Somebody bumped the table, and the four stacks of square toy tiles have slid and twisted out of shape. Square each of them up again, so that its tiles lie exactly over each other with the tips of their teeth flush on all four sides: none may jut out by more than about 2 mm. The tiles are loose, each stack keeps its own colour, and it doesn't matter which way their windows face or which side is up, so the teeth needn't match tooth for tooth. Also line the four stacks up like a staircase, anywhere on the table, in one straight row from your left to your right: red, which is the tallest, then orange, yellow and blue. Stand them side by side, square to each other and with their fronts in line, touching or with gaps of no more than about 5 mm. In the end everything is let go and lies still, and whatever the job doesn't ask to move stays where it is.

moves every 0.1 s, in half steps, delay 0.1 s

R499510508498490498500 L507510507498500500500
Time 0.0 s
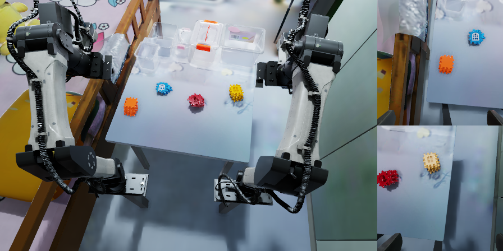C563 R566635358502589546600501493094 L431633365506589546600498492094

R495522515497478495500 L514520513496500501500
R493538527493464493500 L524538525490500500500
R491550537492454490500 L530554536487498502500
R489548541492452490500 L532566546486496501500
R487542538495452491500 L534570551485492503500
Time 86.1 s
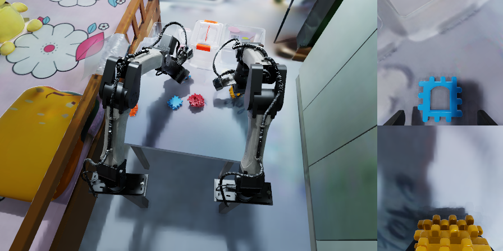C563 R555705397499600500488500599049 L494702421540584536568499427074

hold
hold
hold
L504506503500500502492
L508510510500500502492
L508510510
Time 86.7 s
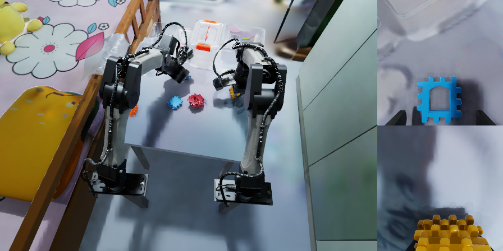C563 R555705397499600500488500599049 L495702422540585536568499427067

L505514507
L503514505
L505512507
L505514505
L503514505
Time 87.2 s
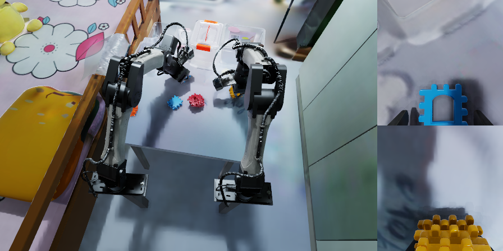C563 R555705397499600500488500599049 L495705423540585535568499427067

L502512502
L504510503
L503506505
L503502505
L503502505504500501476
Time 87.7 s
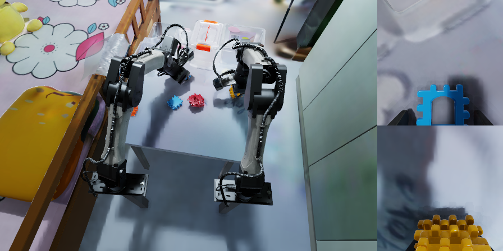C563 R555705397499600500488500599049 L495706423539585534568498427061

L503502505504502501476
L503502505504500501487
L503502505504500501495
L503502505504500501495
L502502502502500500495
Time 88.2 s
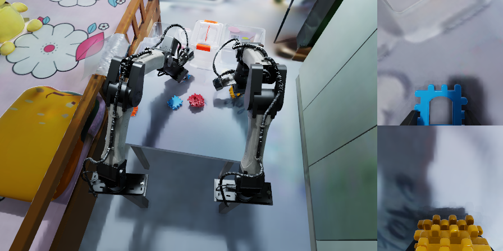C563 R555705397499600500488500599049 L495706424540585535568499426048

L502502502502498500505
hold
hold
L496504497
L494506497
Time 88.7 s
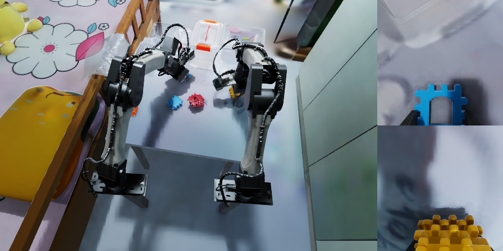C563 R555705397499600500488500599049 L496706424540584536567500426048

L495506495
L495506495
L497504495
L497502495
L497502495
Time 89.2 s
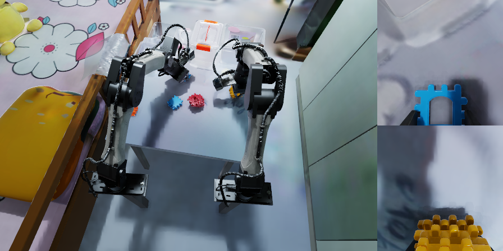C563 R555705397499600500488500599049 L496706424540584536568500426048

L497502495
L497502495
L497502495
L497502495
L497502495
L497494495
L497486495
L497472493
L495458493
L494444487
L493426483
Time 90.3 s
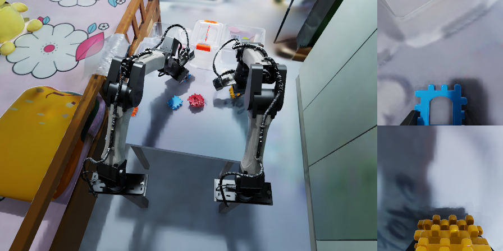C563 R555705397499600500488500599049 L496706424539585536568499427048

L493420472
L493414468
L489422447507500497500
L488432433507500495500
L496444453507500495500
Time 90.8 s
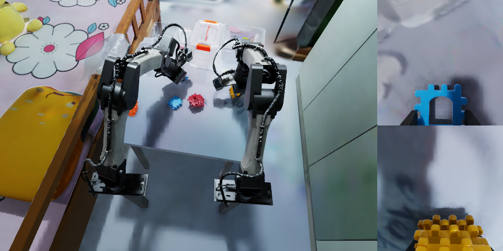C563 R555705397499600500488500599049 L491701410536588530568497427048

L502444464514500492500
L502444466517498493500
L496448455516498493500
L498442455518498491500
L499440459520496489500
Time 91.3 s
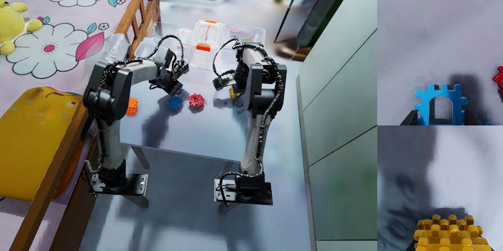C563 R555705397499600500488500599049 L488701397535589529569496428048

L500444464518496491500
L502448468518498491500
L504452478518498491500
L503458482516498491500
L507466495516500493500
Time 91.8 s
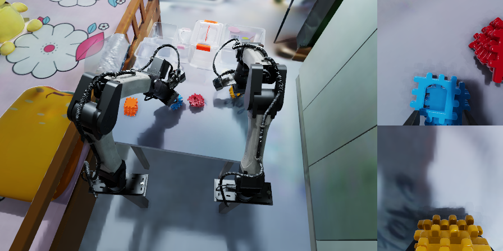C563 R555705397499600500488500599049 L484700384535589531570497429043

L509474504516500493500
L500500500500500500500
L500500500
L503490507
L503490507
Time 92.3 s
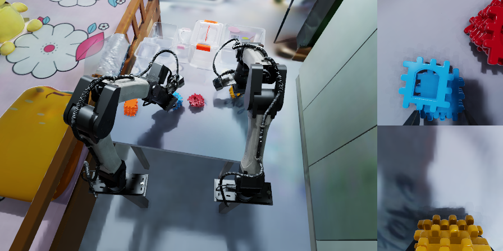C563 R555705397499600500488500599049 L484702382534589530570497429043

L505476507502500498505
L505462507
L503454507495502507540
L506446509487504516540
L512438522484506524535
L514450523479508529515
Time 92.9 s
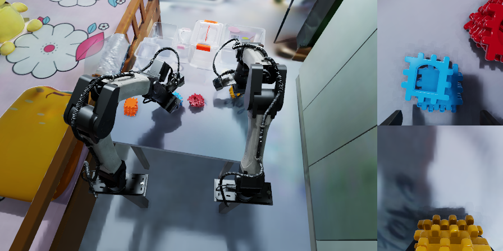C563 R555705397499600500488500599049 L485696384528592526570499429089

L505478509469508535509
L498492498467508535500
L493492493472508530500
L493488493475508526500
L495484495477510526500
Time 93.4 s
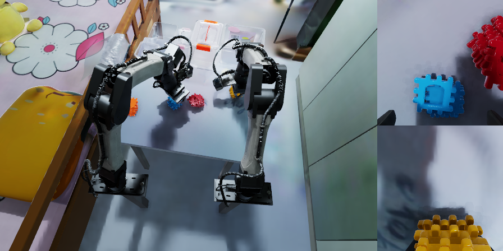C563 R555705397499600500488500599049 L487695388513599511569499428093

L500484500482510521500
L500486498482510521500
L497486495480510521500
L497484495485508516500
L494486491488508510500
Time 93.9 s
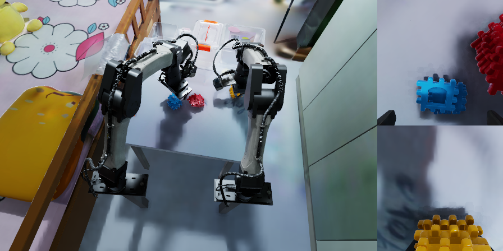C563 R555705397499600500488500599049 L488695390503600503568500426093

L493486484491506506500
L495484491495506505500
L499484496497506504500
L500484498498506502500
L502486498498506502500
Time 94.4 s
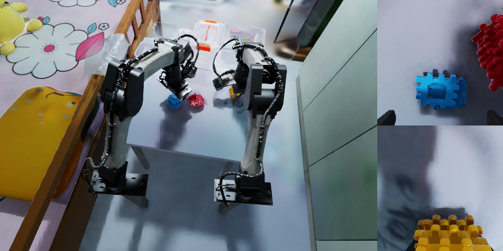C563 R555705397499600500488500599049 L487694388501600501567500426093

L500492498
hold
L499504496
hold
hold
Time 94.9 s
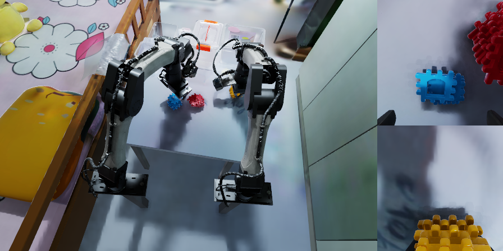C563 R555705397499600500488500599049 L487693388500600500565500424093

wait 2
L500508502500500500495
L498514502500502500495
L496528501
L494540501500504500500
L494550501
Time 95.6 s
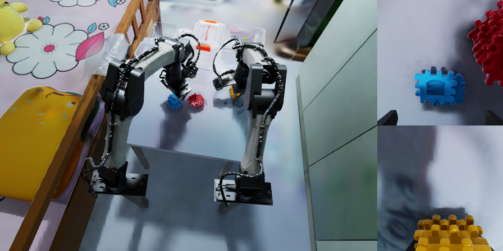C563 R555705397499600500488500599049 L487696387500600499564499423089

L495552503
L497544508
L498538510
L498534510
L499532508
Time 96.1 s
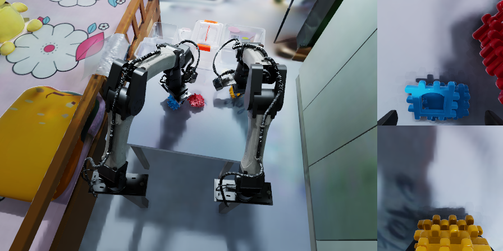C563 R555705397499600500488500599049 L487701387499600498563499422089

L497532506
L495532505
L495530505
L495528503
L495522503
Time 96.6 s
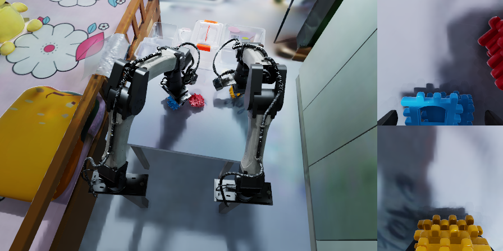C563 R555705397499600500488500599049 L487704388500600499563499422089

L495518503
L495516503
L495516503
L493516503
L496512501
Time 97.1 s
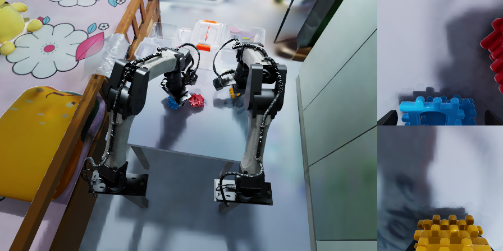C563 R555705397499600500488500599049 L487706388500600499563499422089

L498508502
hold
hold
hold
hold
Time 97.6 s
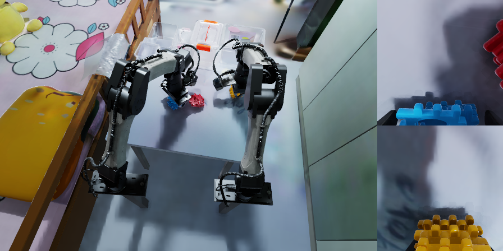C563 R555705397499600500488500599049 L487707388500600500563500422089

hold
L498502498
L497502495
L498502498
hold
L497496504500500500466
L495496503500500500466
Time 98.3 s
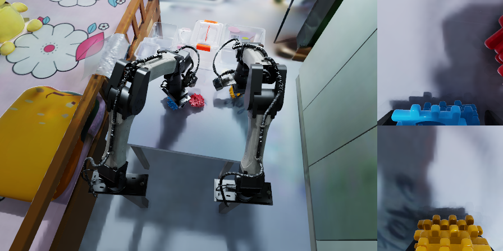C563 R555705397499600500488500599049 L487707387500600499563499422073

L493496507500500498483
L488496508
L486496510
L486496510
L491496506
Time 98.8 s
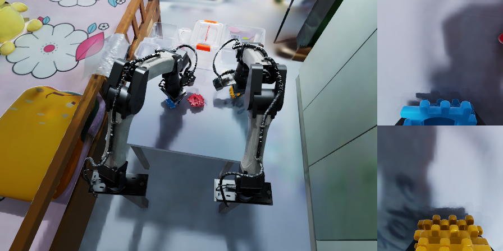C563 R555705397499600500488500599049 L484707389500600499563499423056

L491498506
L491496506
L491496506
L491496506
L491496506
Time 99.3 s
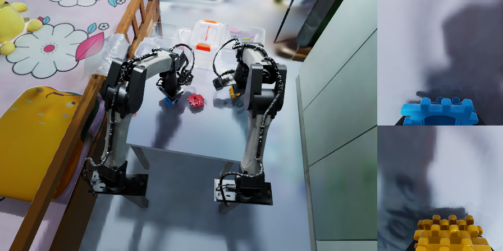C563 R555705397499600500488500599049 L482707390500600499563499422056

L493496505
L497498504
L500496502500468498500
L502496500500434498500
L502498500500406498500
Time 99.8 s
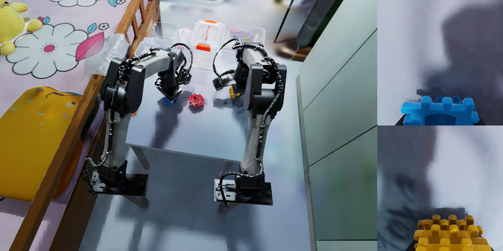C563 R555705397499600500488500599049 L481707390500600499573500432056

L502498500500390498500
L502496498500414500500
L500496498498442500500
L501496496498466500537
L501496496498478500537
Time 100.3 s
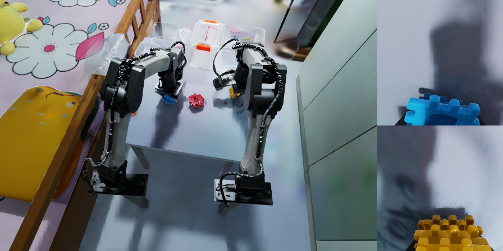C563 R555705397499600500488500599049 L481707391500600500593500463073

L501496496498526500519
L501496496498574500500
L501498496500614500500
L501498496500638500500
L501496496500650500500
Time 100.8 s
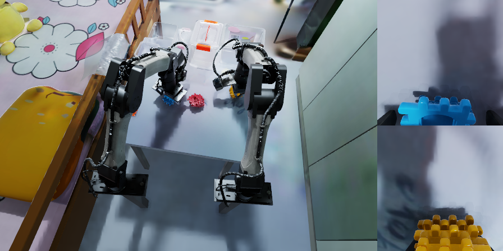C563 R555705397499600500488500599049 L481707391499600500567500426092

L502496498500656500500
L502496498500658500500
L502496498498660500500
L502496498500660500500
L502496498500660500500
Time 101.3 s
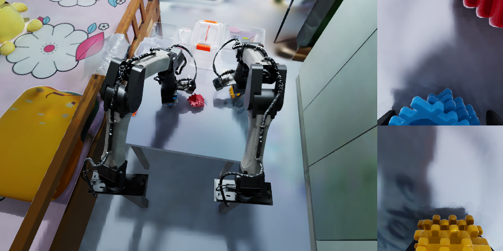C563 R555705397499600500488500599049 L480707391499600500482500402092

L504496499498618500500
L505496497498576498500
L505496497498542498500
L505496497498524498500
L505496497498512498460
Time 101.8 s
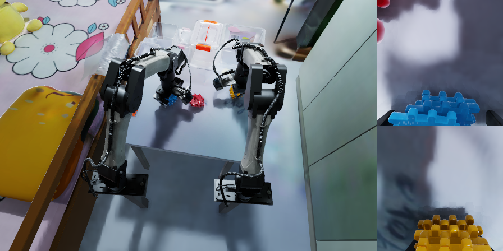C563 R555705397499600500488500599049 L480707391499600500446500416092

L505496497498506498460
L505496497498504498479
L505496497
L505498497
L505496497
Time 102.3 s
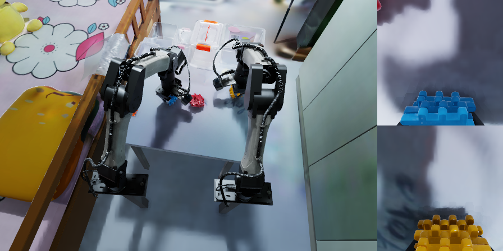C563 R555705397499600500488500599049 L480707391499600500443500418053

L505496497
L505496497
L502498498498534498500
L502498498498566500500
L500498498500560500500
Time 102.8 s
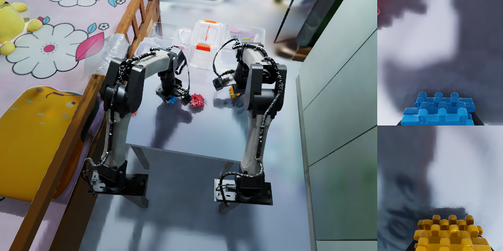C563 R555705397499600500488500599049 L481707391500600500431500427053

L500498498500542500500
L500498500500492500500
L500498500500454500500
L500498500500424500500
L500496500500408500500
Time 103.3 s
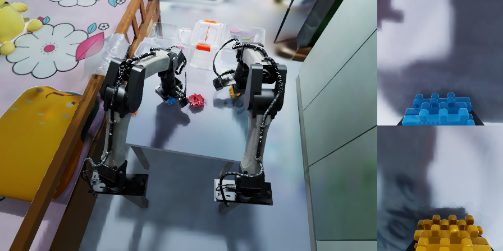C563 R555705397499600500488500599049 L481707391500600500438500421053

L500498500500428500500
L500498500500452500500
L500498500500472500505
L498498500500480500505
L500498500500510500500
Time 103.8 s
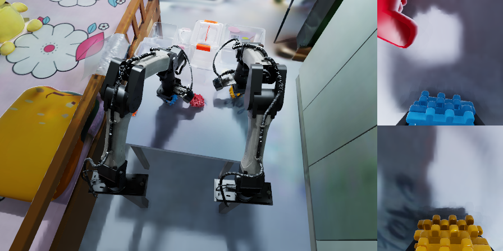C563 R555705397499600500488500599049 L481707391500600500458500409057

L500498500500540500500
L500498500500548500495
L500498500500548500495
L500496500500554500500
L500498500500564500500
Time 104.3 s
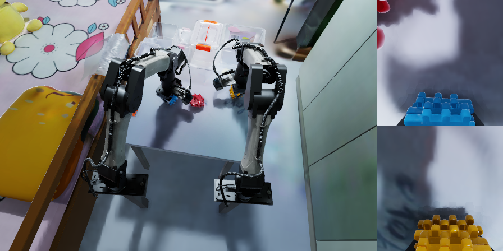C563 R555705397499600500488500599049 L481707391500600500440500420053

L500498500500552500500
L500498500500536500500
L500498500500524500530
L500496500500518500530
L500496500500474500516
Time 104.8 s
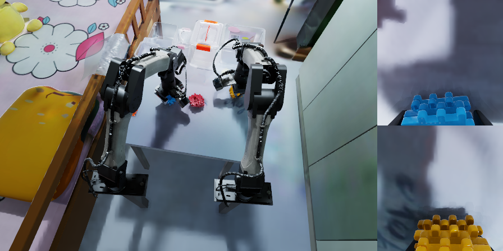C563 R555705397499600500488500599049 L481707391500600500428500430082

L500498500500432500500
L500498500500396500500
L500498500500376500500
L500498500500366500500
L498498500500360500500
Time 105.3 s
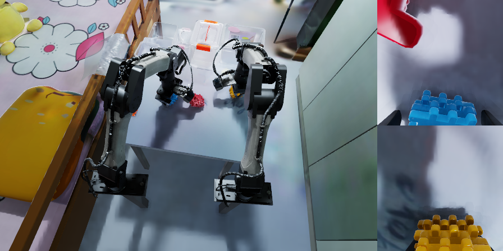C563 R555705397499600500488500599049 L481707391500600500472500404082

L498498500498356500500
L498498500498356500500
L500498500500356500500
L500498500500354500500
L500498500500392500500
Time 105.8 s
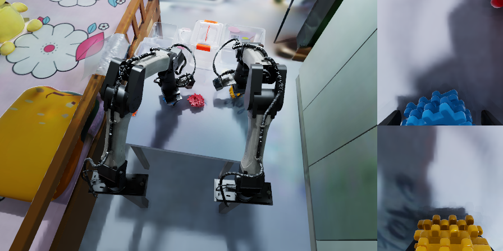C563 R555705397499600500488500599049 L481707390500600499559499419082

L500498502500432500500
L500498502500464500500
L500498502500482500500
L500498502502490500500
L500498502502494500500
